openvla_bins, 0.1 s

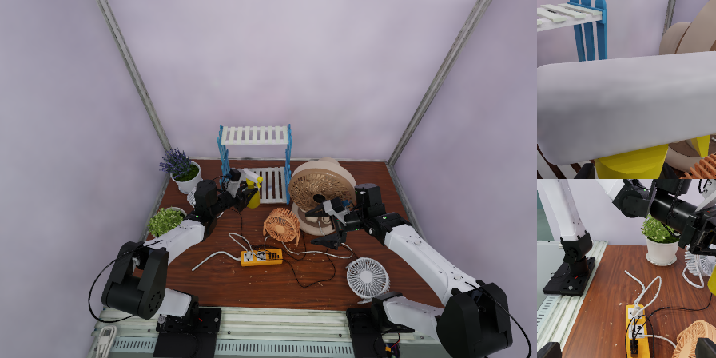R 129 144 692, -98 18 10, -7 -75 65, 87. L -63 29 833, 74 -40 55, 67 55 -51, 42. Camera 883, -1 -65 -76

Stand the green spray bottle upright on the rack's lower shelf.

128 128 127 128 127 128 243 128 125 139 128 122 121 0
